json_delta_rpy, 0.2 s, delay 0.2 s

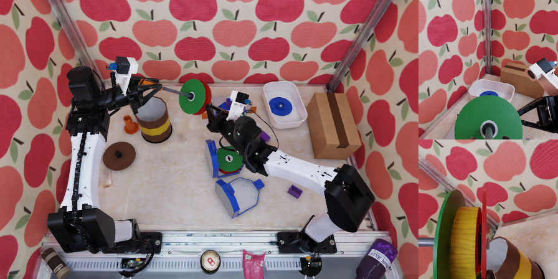R 371 40 310, 82 58 -2, 40 -59 -70, 2. L 355 192 433, 47 -88 -5, -88 -47 -1, 20. Camera -141 50 963, 51 -1 -86, 0 -100 1

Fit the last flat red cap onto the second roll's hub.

{"right": {"position": {"x": 0.1, "y": -1.1, "z": 0.5}, "rotation": {"roll": 0.3, "pitch": -0.2, "yaw": -0.3}, "grip": 0.18}, "left": {"position": {"x": 0.4, "y": 0.6, "z": 0.0}, "grip": 0.00}}
